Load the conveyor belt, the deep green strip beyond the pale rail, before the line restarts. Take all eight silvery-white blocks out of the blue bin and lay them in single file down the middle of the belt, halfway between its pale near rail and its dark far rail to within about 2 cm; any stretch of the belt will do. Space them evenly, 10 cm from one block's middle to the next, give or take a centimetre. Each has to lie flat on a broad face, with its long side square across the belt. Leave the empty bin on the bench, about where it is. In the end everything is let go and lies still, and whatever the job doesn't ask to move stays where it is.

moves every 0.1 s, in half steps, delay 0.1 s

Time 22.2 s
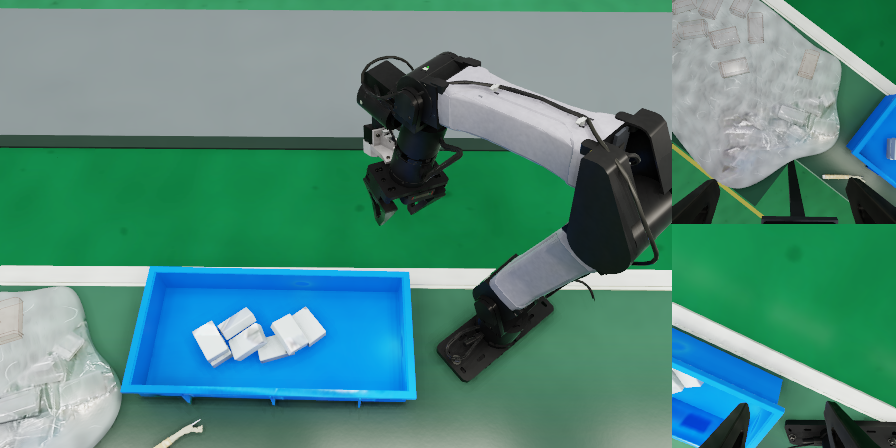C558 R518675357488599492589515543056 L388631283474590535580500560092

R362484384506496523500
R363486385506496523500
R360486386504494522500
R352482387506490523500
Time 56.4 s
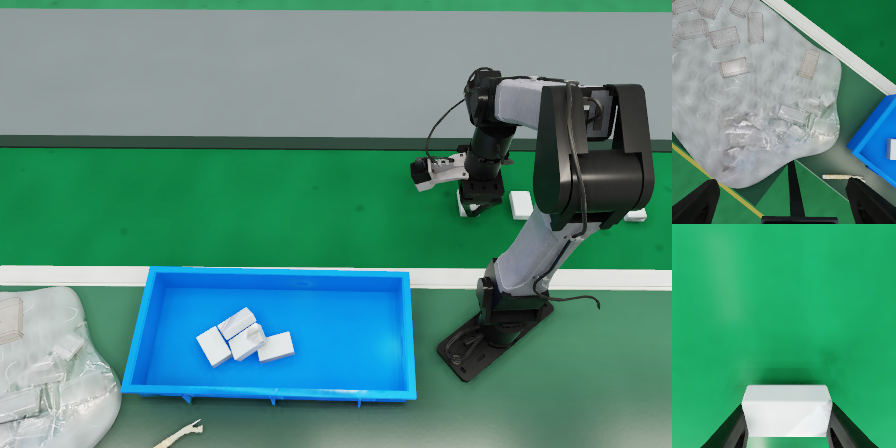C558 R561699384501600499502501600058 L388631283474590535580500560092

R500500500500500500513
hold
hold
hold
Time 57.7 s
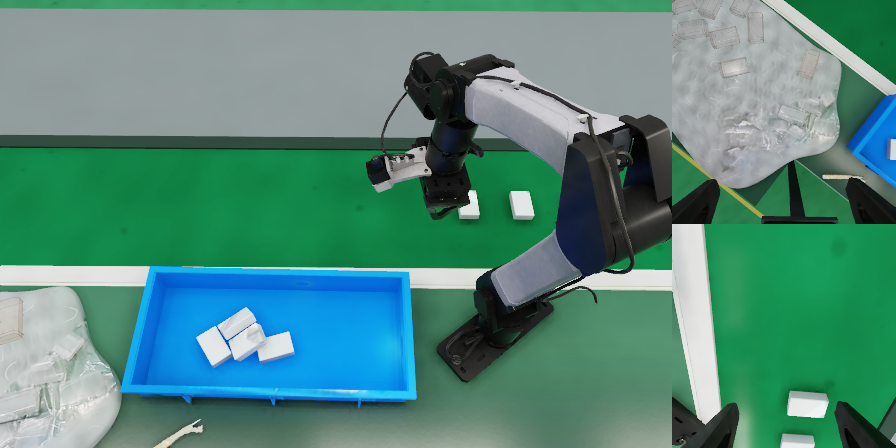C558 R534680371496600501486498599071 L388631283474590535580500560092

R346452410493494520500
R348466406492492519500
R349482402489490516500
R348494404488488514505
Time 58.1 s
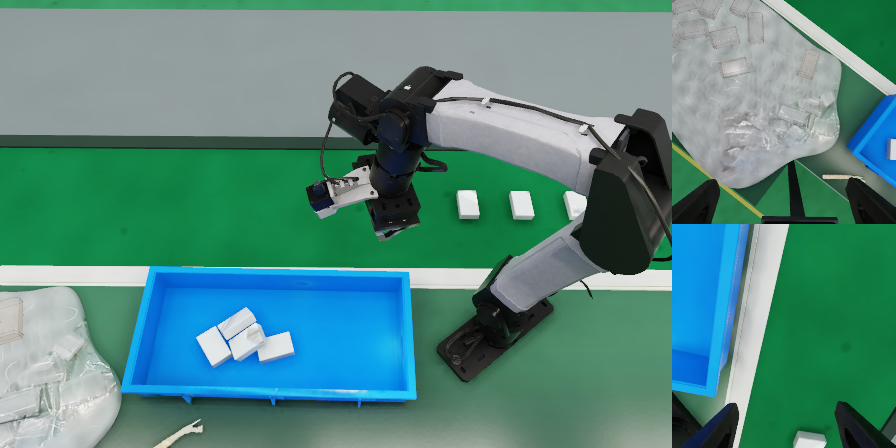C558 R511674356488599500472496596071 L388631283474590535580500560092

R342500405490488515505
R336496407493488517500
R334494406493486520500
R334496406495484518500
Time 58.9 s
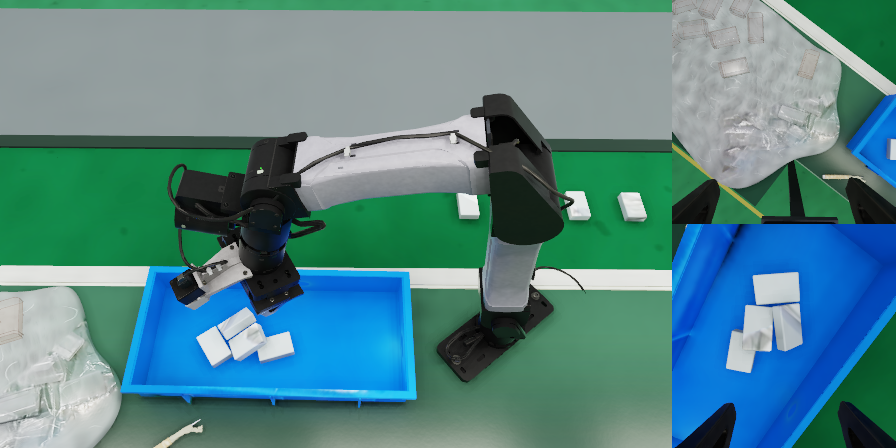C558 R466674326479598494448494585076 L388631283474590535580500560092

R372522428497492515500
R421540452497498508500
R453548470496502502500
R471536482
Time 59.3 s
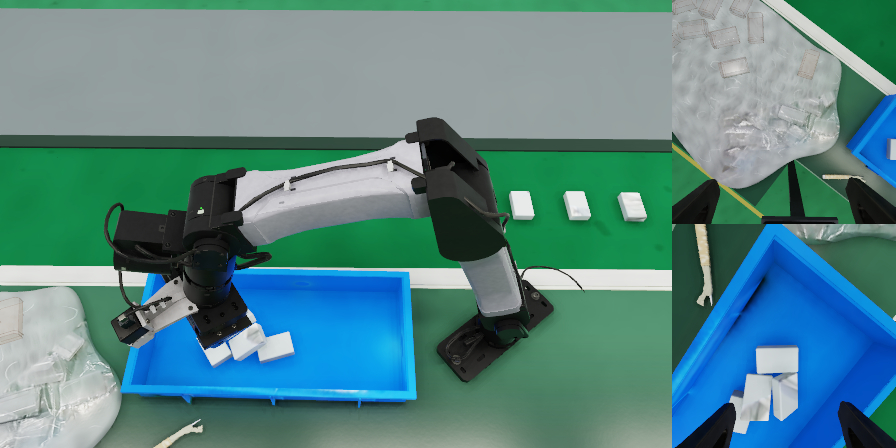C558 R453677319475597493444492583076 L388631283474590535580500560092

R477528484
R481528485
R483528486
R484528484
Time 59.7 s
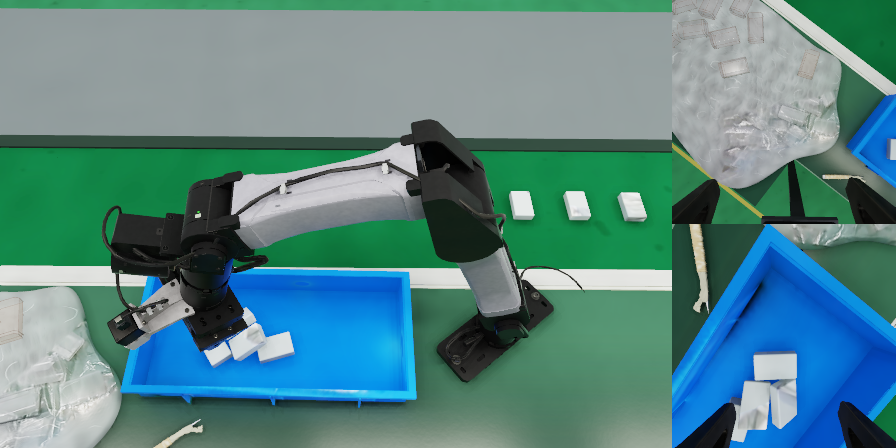C558 R452677319474596493445491583076 L388631283474590535580500560092

R484528484
R488524486
R491514489
R495500494
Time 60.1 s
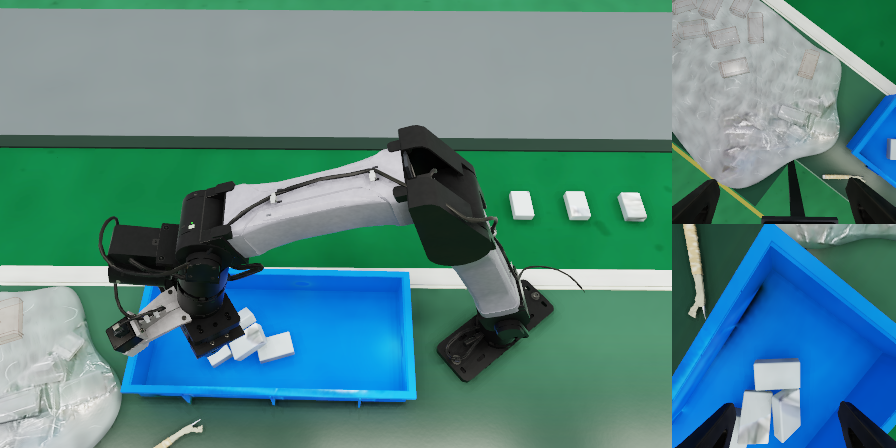C558 R451682317475597493446493584076 L388631283474590535580500560092

R497496498
hold
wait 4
R501518498501498496495
R504538498501498488495
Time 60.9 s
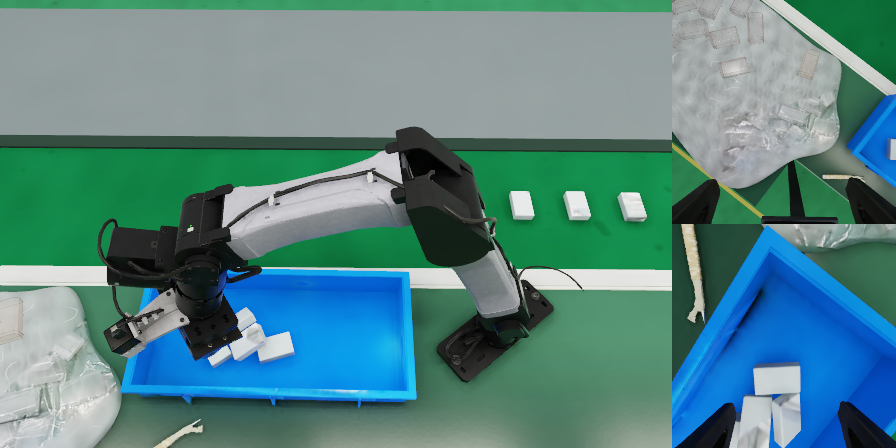C558 R450681317475596492446492584074 L388631283474590535580500560092

R506560499501498484500
R508576499502498480500
R510568500501498481500
R510558500501498484500
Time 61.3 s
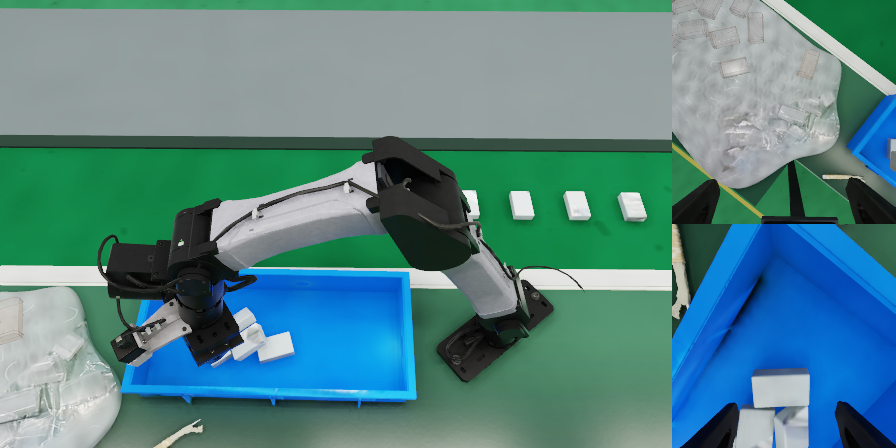C558 R451692317484598493445497584071 L388631283474590535580500560092

R508542499501498488500
R507534500500498490500
R506524499500498493500
R506520499500498493500
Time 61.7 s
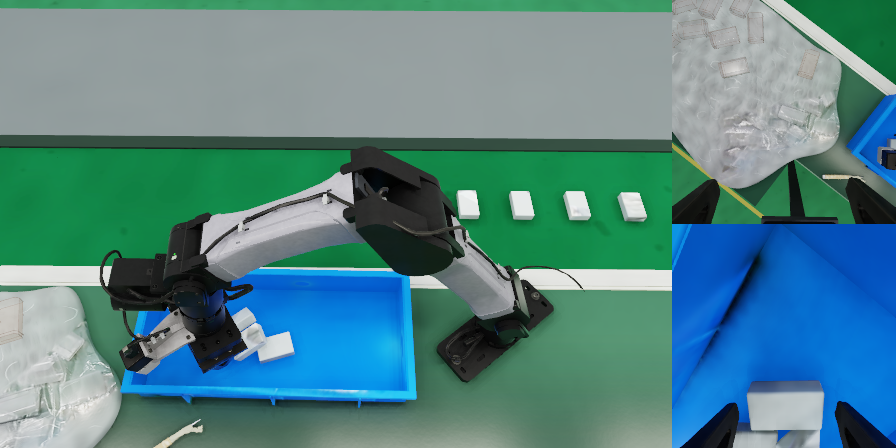C558 R453698317489599493445500584071 L388631283474590535580500560092

R503512500
R503508500
R501504498
hold
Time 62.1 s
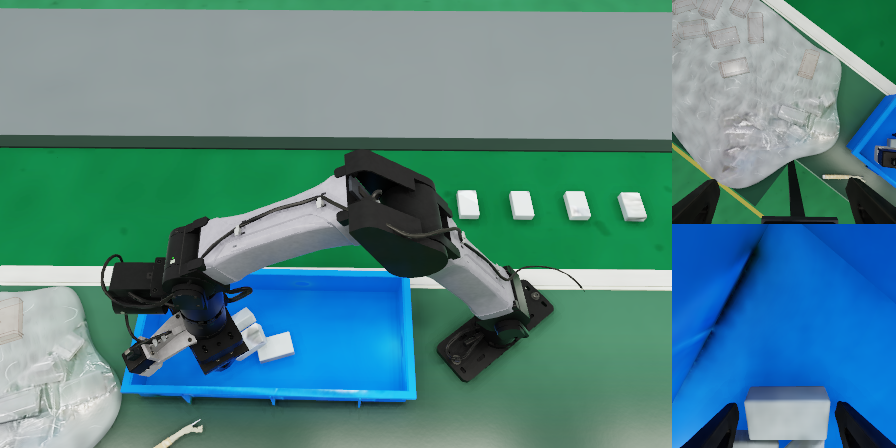C558 R453699317490599493445501584071 L388631283474590535580500560092

hold
R501502498501498498473
R501502498501500498473
R501500498500500500486
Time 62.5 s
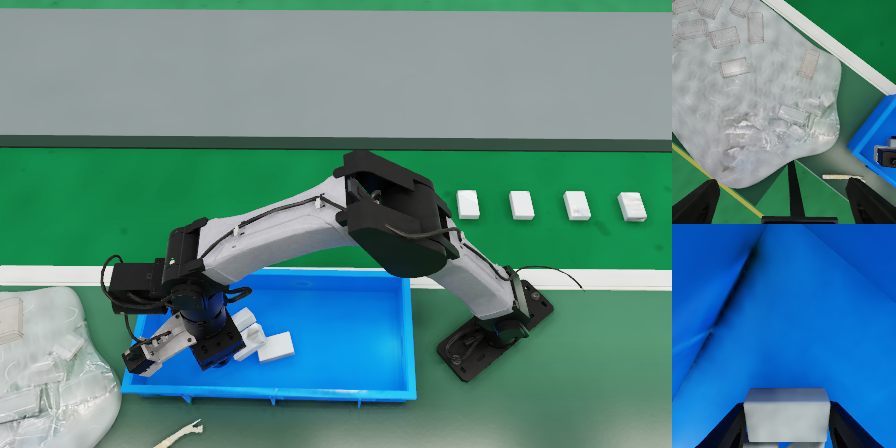C558 R453699317491599493445501584054 L388631283474590535580500560092

R502500501500500500492
R502500501500500500492
R502500501500500500491
R502474501
R502450501
R499402502
R509364501
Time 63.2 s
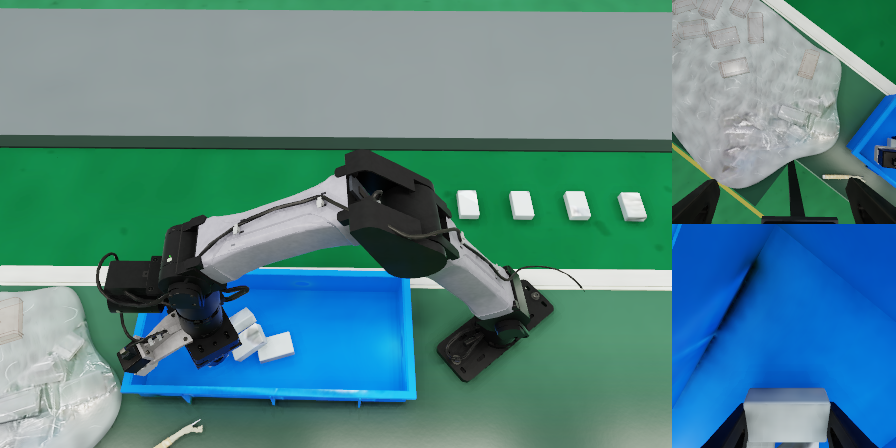C558 R450694317488599493445499584054 L388631283474590535580500560092

R549370532501508498490
R592394564500516497490
R645434596501522491490
R664454622501528491490
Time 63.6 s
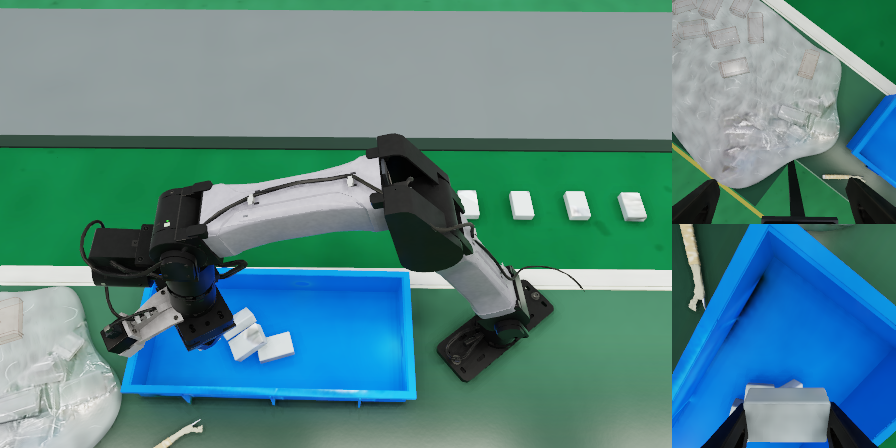C558 R457680322487599493449499586054 L388631283474590535580500560092

R664470624500526493490
R657478617501522496490
R647484610502520501490
R643484610502518504490
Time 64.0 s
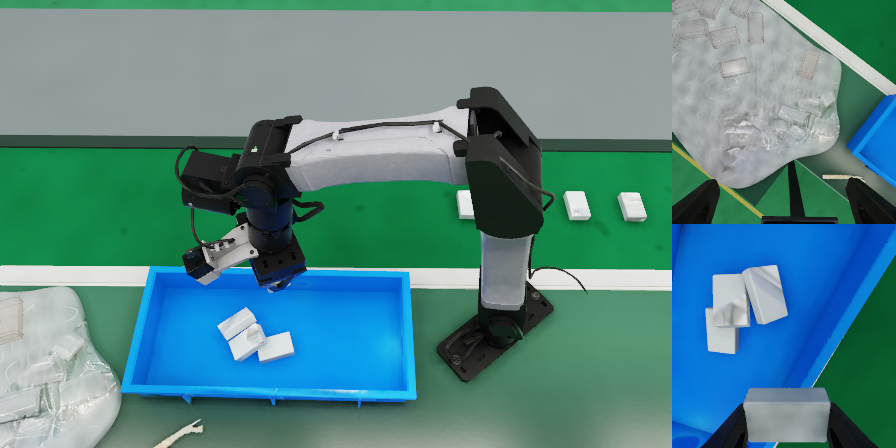C558 R482677343492600495465501594054 L388631283474590535580500560092

R632490612503518509490
R624496613505516513490
R623522607506516512490
R622540605508514510490
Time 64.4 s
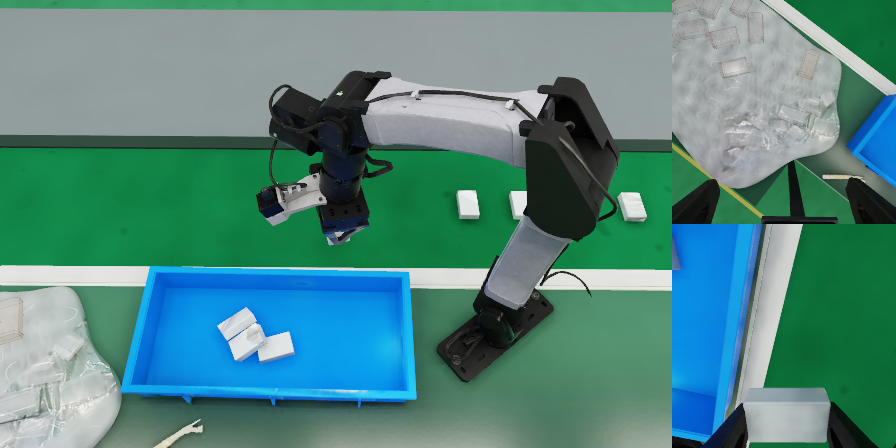C558 R505678362490599497481501598054 L388631283474590535580500560092

R620552601506516509490
R618554604509518509490
R606552596509518509490
R594554585509516509490
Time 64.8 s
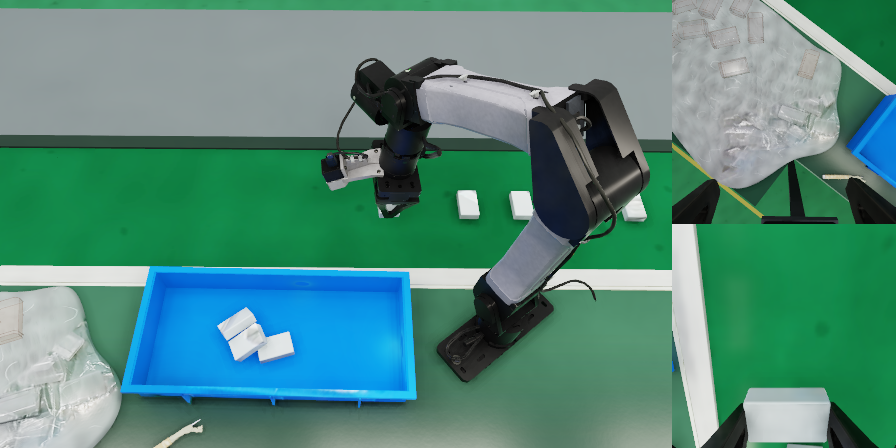C558 R526687379489599500498500600054 L388631283474590535580500560092

R562560551504506505490
R538564519499500502490
R515550496
R508538489496496502490
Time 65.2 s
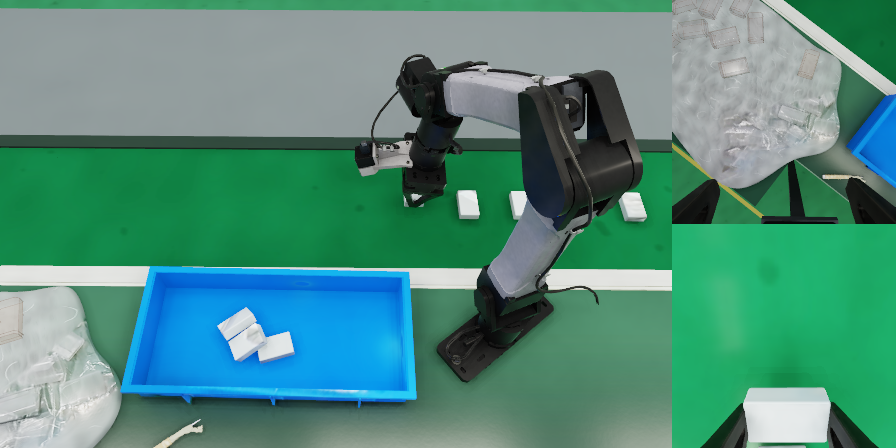C558 R534696386489599500503500600054 L388631283474590535580500560092

R504522491
R503514492
R506510492
R505508489
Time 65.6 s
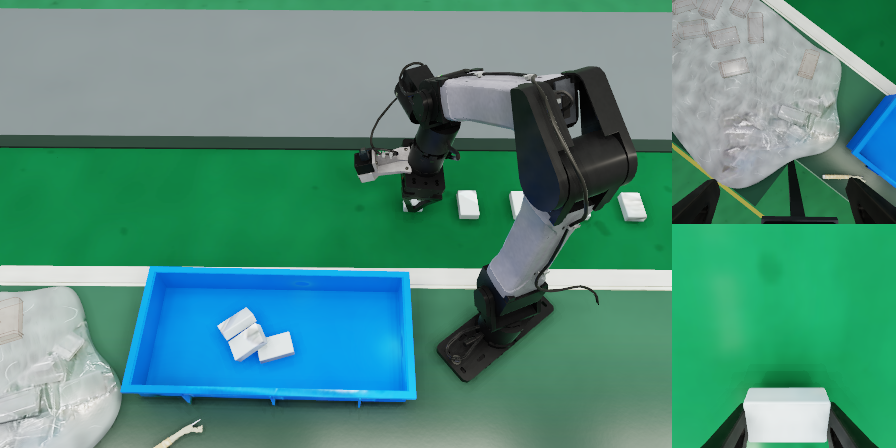C558 R534698386489599500502500600054 L388631283474590535580500560092

R507506490
R503502495
hold
hold
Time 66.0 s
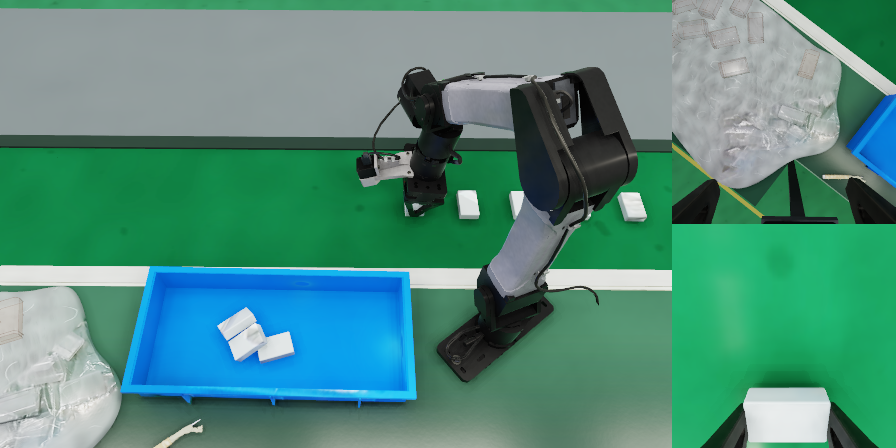C558 R535699385488599498502502600054 L388631283474590535580500560092

hold
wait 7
R500498500502500501519
R500498500502500501519
R500500500500500500513
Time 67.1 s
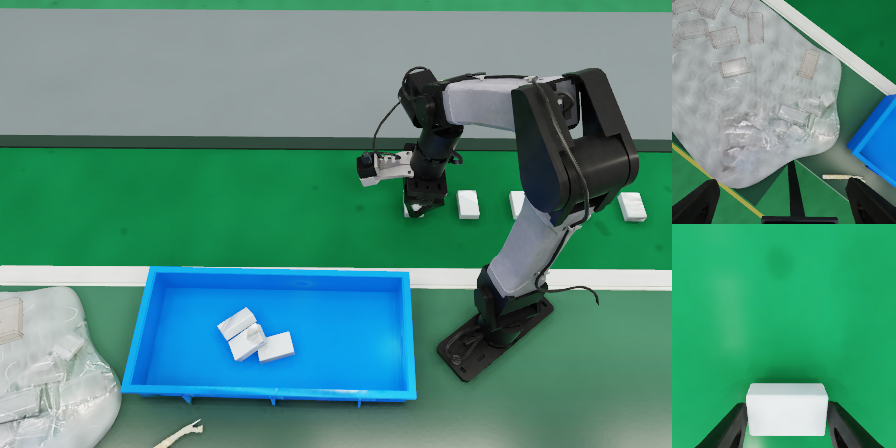C558 R535699385488599499502501600071 L388631283474590535580500560092

hold
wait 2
R502468501
R503438500
R479410471492532497500
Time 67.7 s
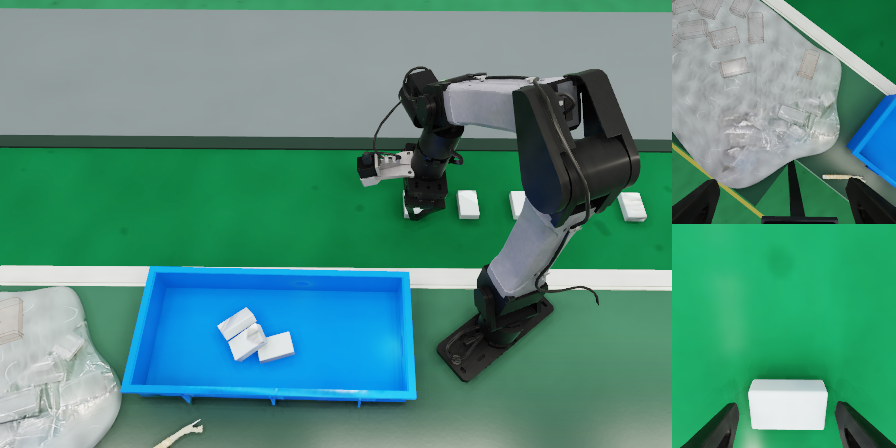C558 R535697385487599500502501600071 L388631283474590535580500560092

R455396439485564494500
R422414402479572492500
R406434383475572490500
R400448384476570488505
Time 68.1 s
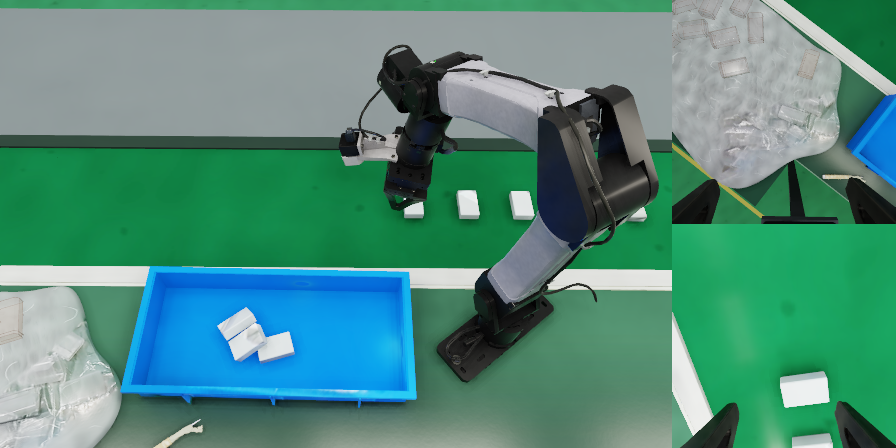C558 R522683376486599500523503597071 L388631283474590535580500560092

R398450395482572487505
R394454404488572489505
R392466407488570489500
R395488405487570484500
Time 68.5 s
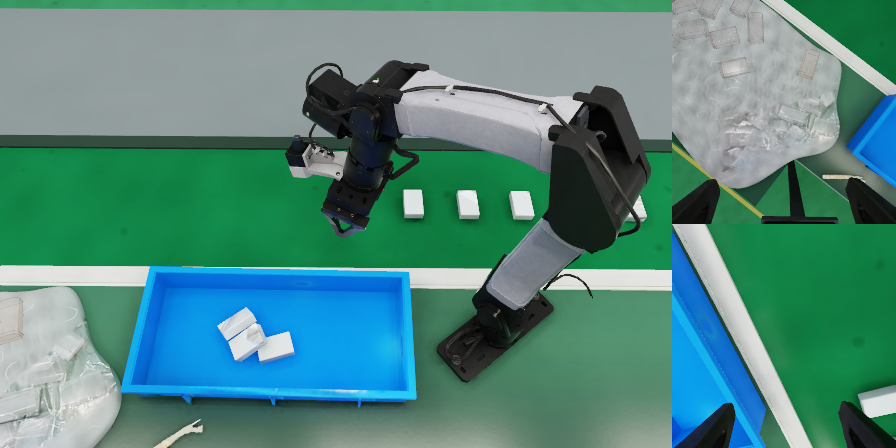C558 R501674358483599496545511589078 L388631283474590535580500560092

R397502406487570481500
R397506406489568480500
R398506409492566480500
R388506412496558485500
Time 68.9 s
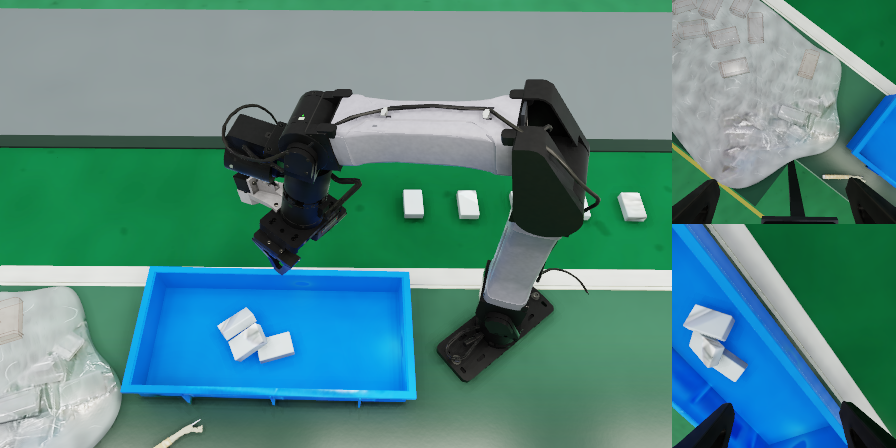C558 R481674341487599491566516574078 L388631283474590535580500560092

R380506414499550487500
R398520429501536491500
R420534447504526491500
R467548474506518487500
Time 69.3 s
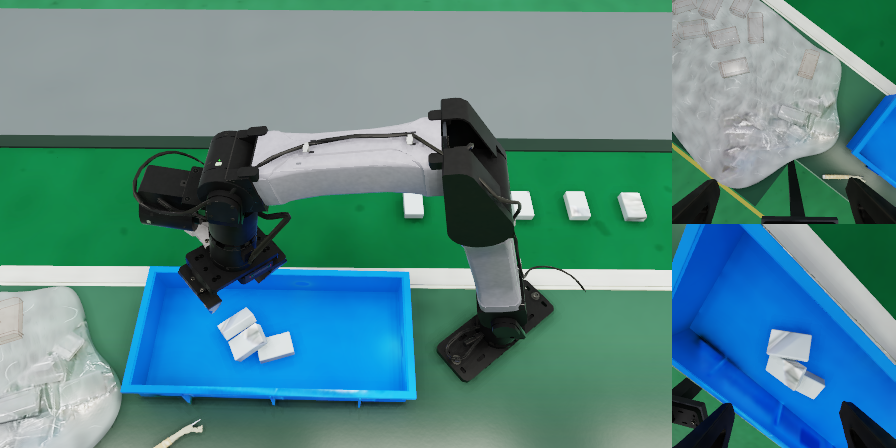C558 R462674326486598489576518563078 L388631283474590535580500560092

R487550491508514486500
R497538500510510490500
R498530503509506491500
R499528504510504492500
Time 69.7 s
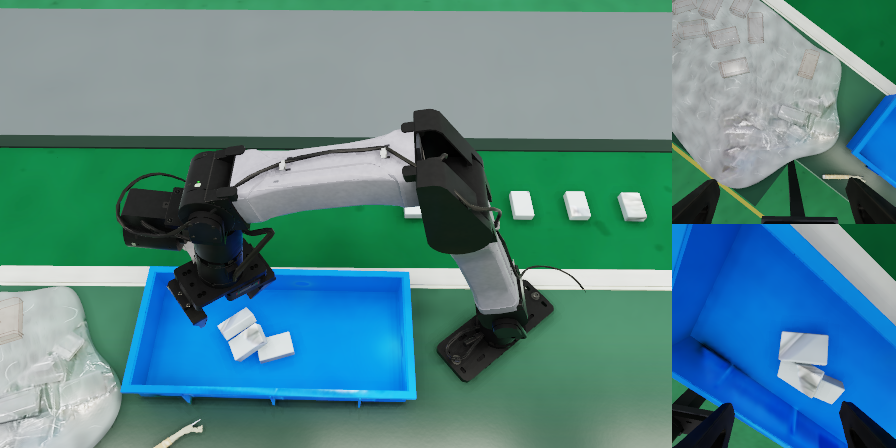C558 R461677325488599489579516559078 L388631283474590535580500560092

R500528503510502492500
R502528504510502492500
R502528504510502492500
R502526504509502491500
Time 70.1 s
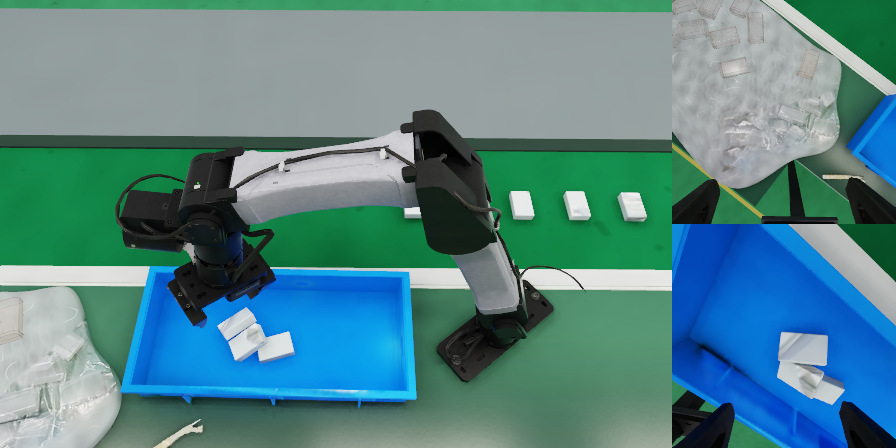C558 R461678324489599490580514559078 L388631283474590535580500560092

R499520504506502495500
R499510504
hold
hold
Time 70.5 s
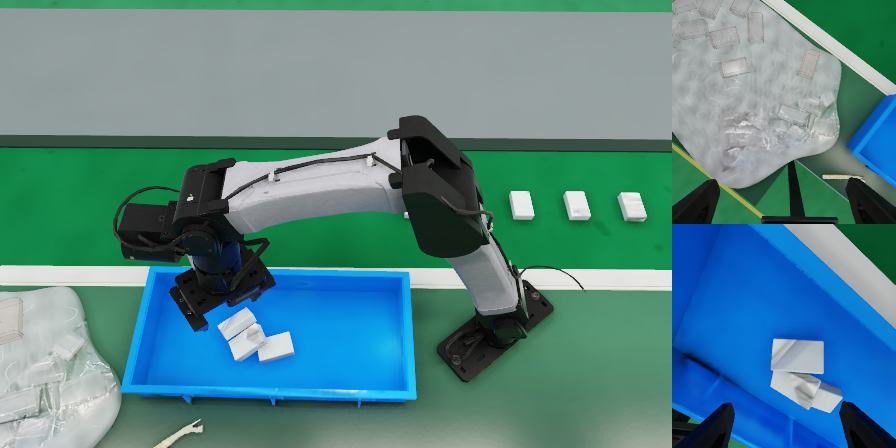C558 R461681325492599493581510558078 L388631283474590535580500560092

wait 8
R503520500499500494500
R504542498499500487500
R508562499498500482500
R510580500497500476500
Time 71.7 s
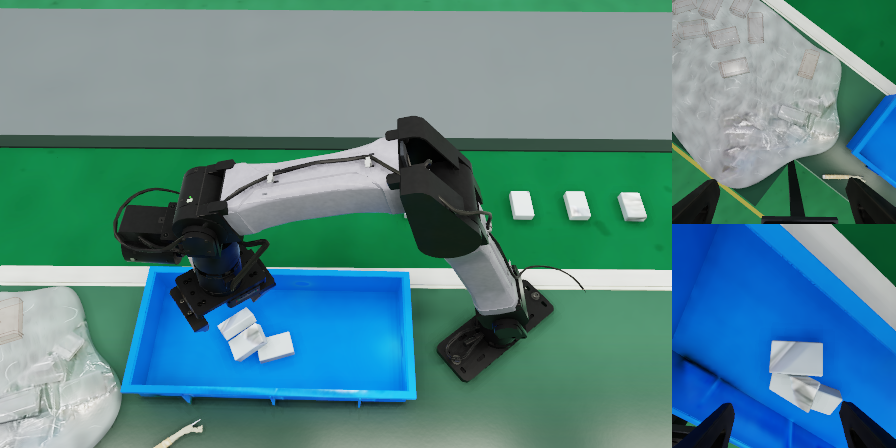C558 R461684325495600493581508558078 L388631283474590535580500560092

R510572500498500479500
R508556499498500482500
R507536500499500487500
R506526499499500492500
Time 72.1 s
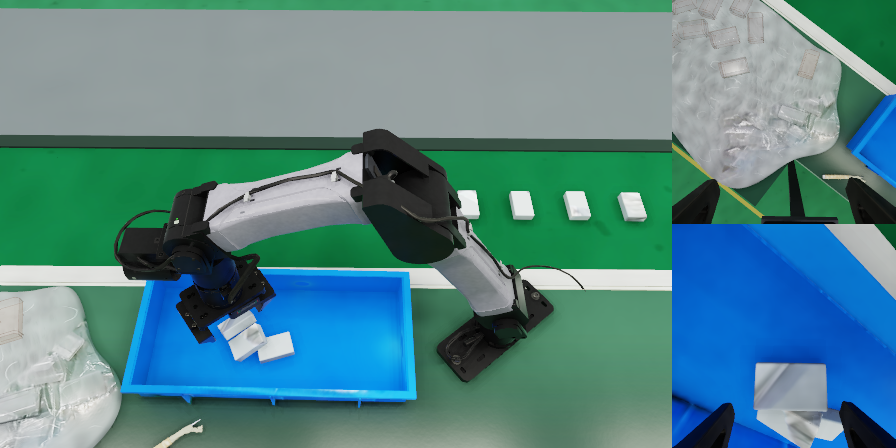C558 R462694325504600493581501558078 L388631283474590535580500560092

R504516498499500494500
R503512500
R503512500
R506512499
R504512501
R504512501
R504512501
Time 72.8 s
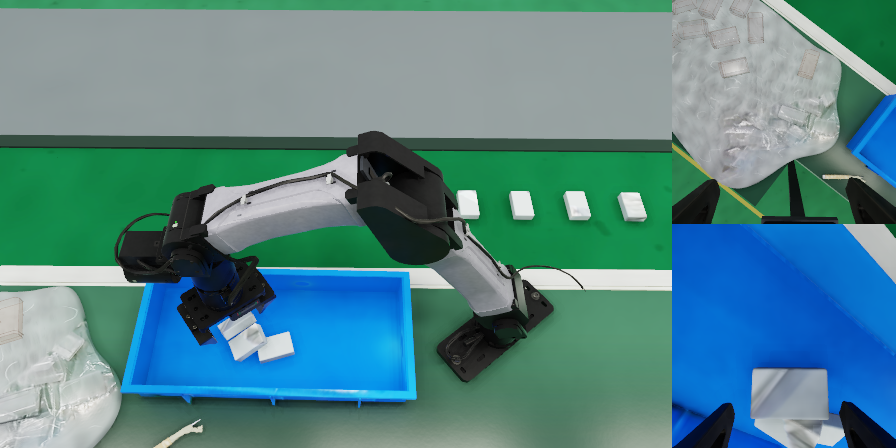C558 R462694325504600493581501558078 L388631283474590535580500560092

R503508500
R503504500
hold
hold
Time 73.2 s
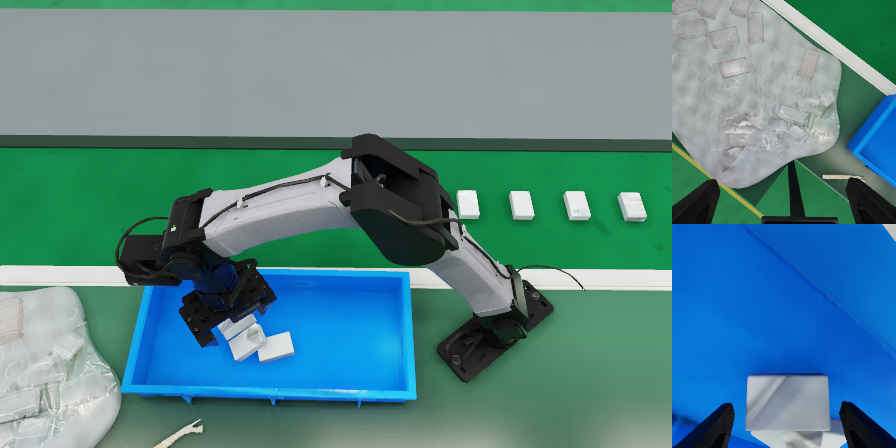C558 R463696325506600493581499558078 L388631283474590535580500560092

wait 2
R501498498498500499467
R501498498498500499467
R501498498498500499482
R500498500500500500491
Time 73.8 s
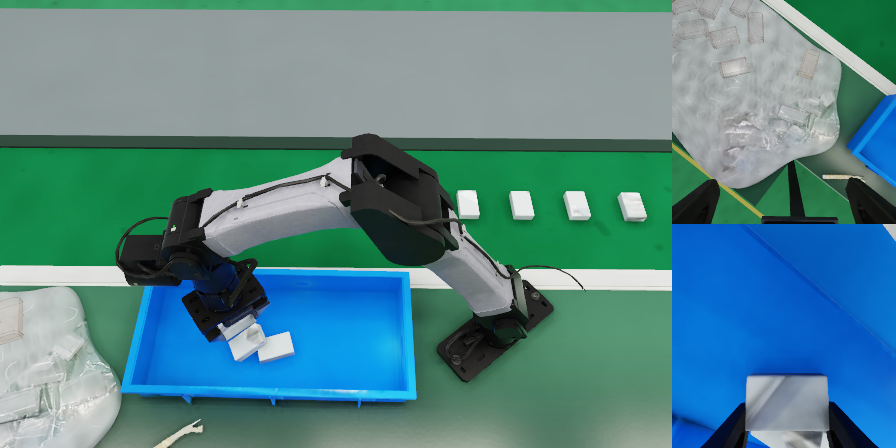C558 R463696325506600493581499558054 L388631283474590535580500560092

R500498500500500500491
R502498501500500500491
R500474500
R500452500
R500408500
R504376501
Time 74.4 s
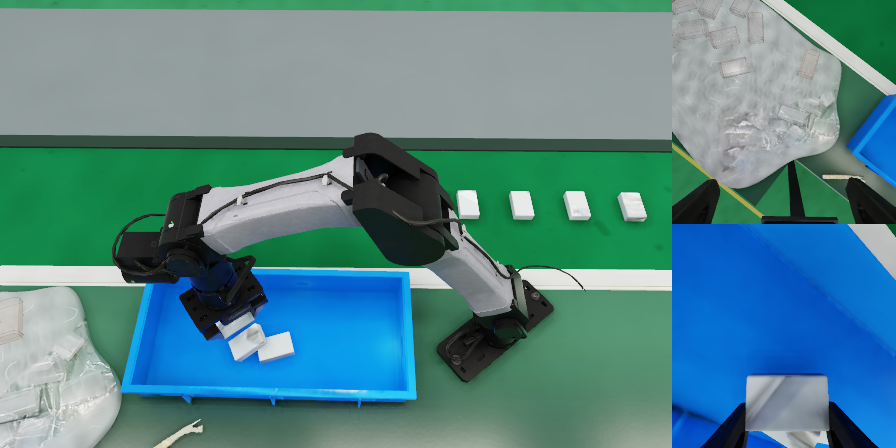C558 R461691325505600493581500558054 L388631283474590535580500560092

R514376529503470519490
R523392558506440536490
R571430591510426541490
R585446620512424550490
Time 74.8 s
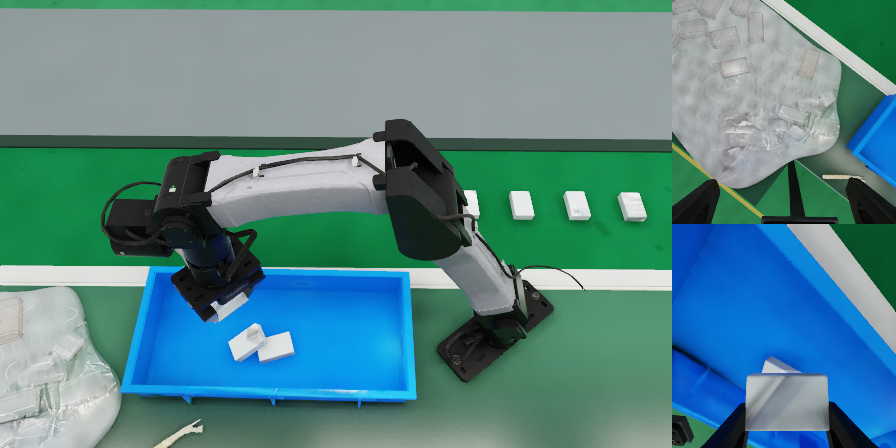C558 R466678330498600493568506573054 L388631283474590535580500560092

R589462631514426556490
R576470626518422561490
R558474623525420566490
R550474625531420571490
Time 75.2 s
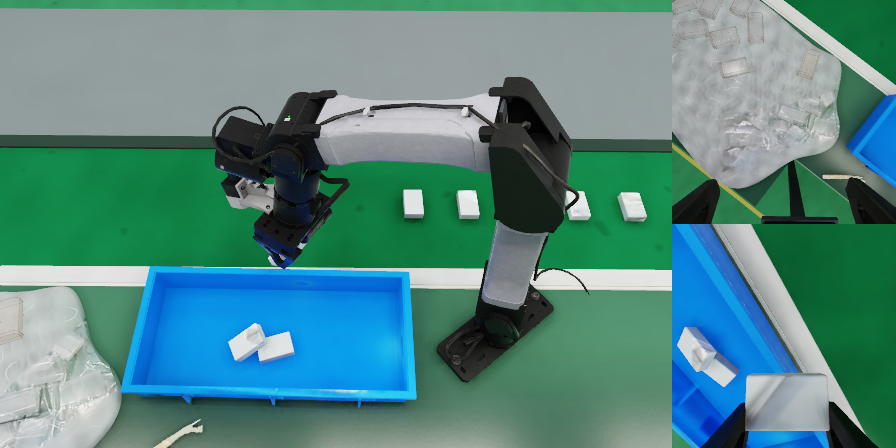C558 R488676352483598492544514589054 L388631283474590535580500560092

R546484630540420572490
R547496632548422570490
R554524628550436562490
R560544627550448554490
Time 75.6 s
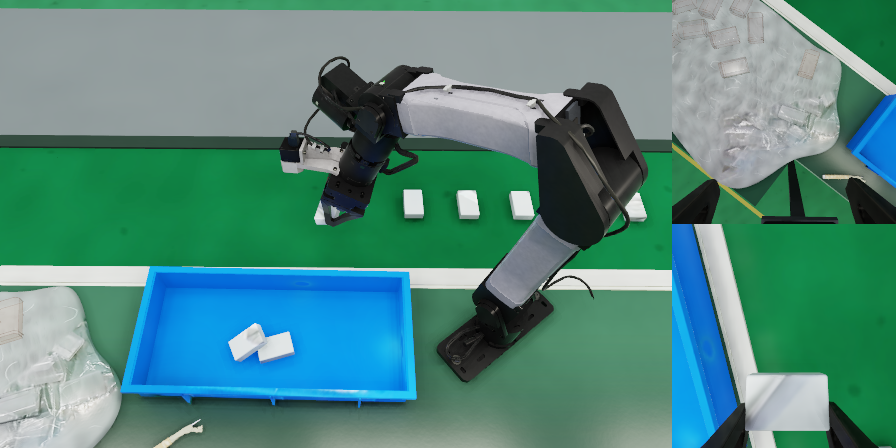C558 R503681372462592495518513598054 L388631283474590535580500560092

R547556601541464543490
R532564581532474532490
R506558548523478523490
R492546526516482519490
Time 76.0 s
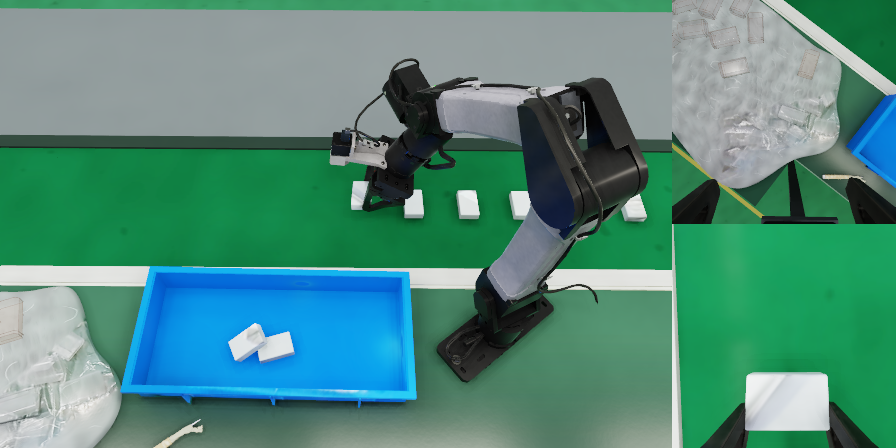C558 R514695383452588498508507599054 L388631283474590535580500560092

R486526517516488516490
R486516512512492514490
R488504511511496512490
R488498511510496514490
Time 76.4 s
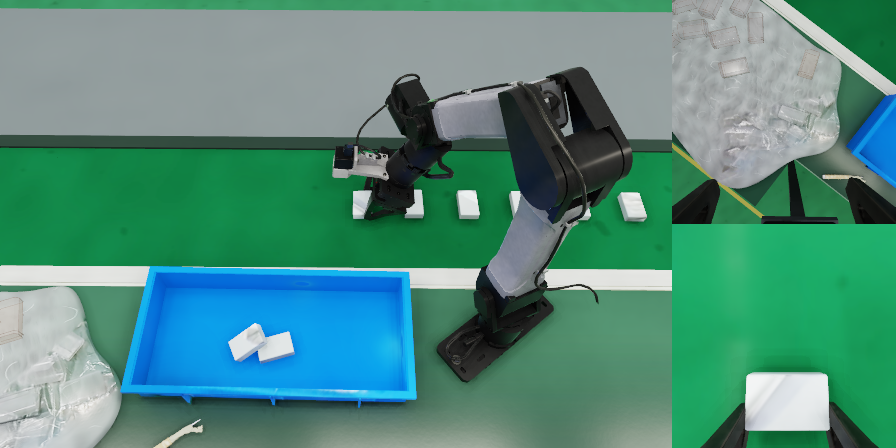C558 R514700383451587497504505600054 L388631283474590535580500560092

R488494511508496513490
R489494509508498513490
R490494508506498512490
R491492509506498512490
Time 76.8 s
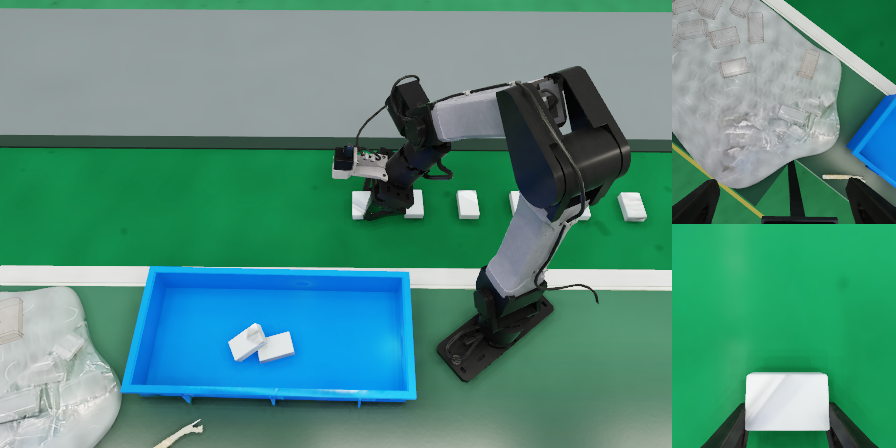C558 R514700384450587498503504600054 L388631283474590535580500560092

R491492509508498510490
R493492507505498506490
R495494504504498505490
R498494503
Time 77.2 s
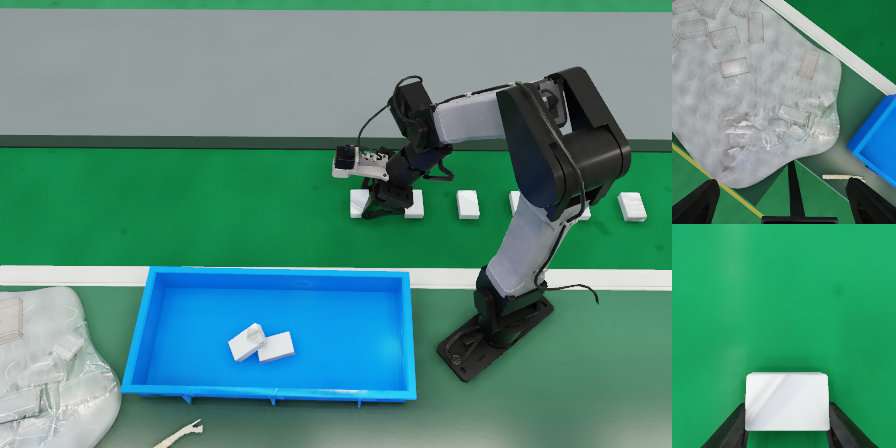C558 R513700384447585499502503600054 L388631283474590535580500560092

R499496502
hold
hold
hold
R501498498501502498519
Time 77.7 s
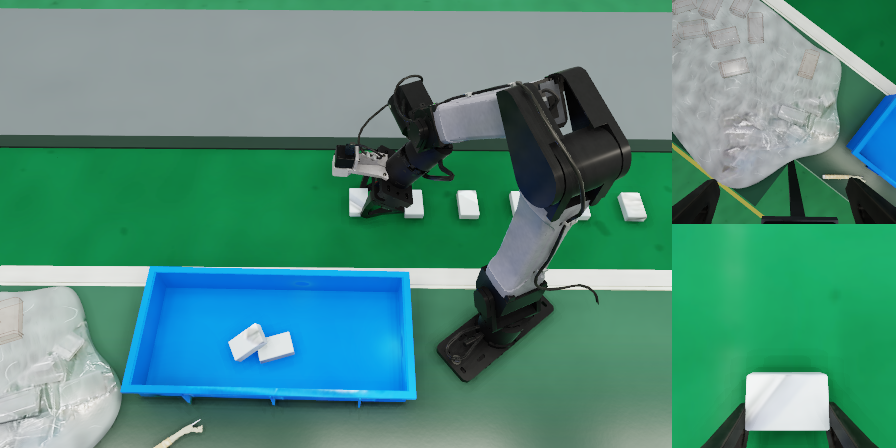C558 R513699385446584499502502600054 L388631283474590535580500560092

R501498498501502498519
R502496501501502498513
R500496503
hold
